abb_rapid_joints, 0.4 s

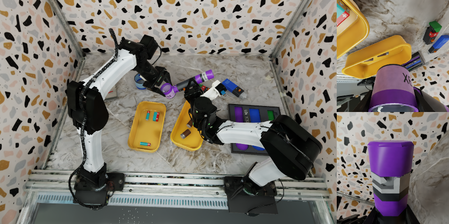R joints 48 89 36 50 42 65, 356 -75 224, 99 10 -4, 2 -46 -89, 35. L joints -26 117 110 -72 33 -80, 352 38 187, -7 -57 -82, 79 -53 30, 51. Camera -136 0 842, 50 3 -87, 3 -100 -2
T_ROB_R: MoveAbsJ [48.3,88.6,36.1,49.6,42.4,64.8], vmax, fine, tool0;
T_ROB_R: g_MoveTo 34.9;
T_ROB_L: MoveAbsJ [-25.7,116.6,110.1,-71.7,32.8,-79.9], vmax, fine, tool0;
T_ROB_L: g_MoveTo 51.5;

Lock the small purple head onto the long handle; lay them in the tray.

T_ROB_R: MoveAbsJ [48.6,88.8,36.3,49.2,41.7,64.8], vmax, fine, tool0;
T_ROB_R: g_MoveTo 21.4;
T_ROB_L: MoveAbsJ [-26.6,113.5,106.2,-63.2,30.1,-83.5], vmax, fine, tool0;
T_ROB_L: g_MoveTo 38.2;
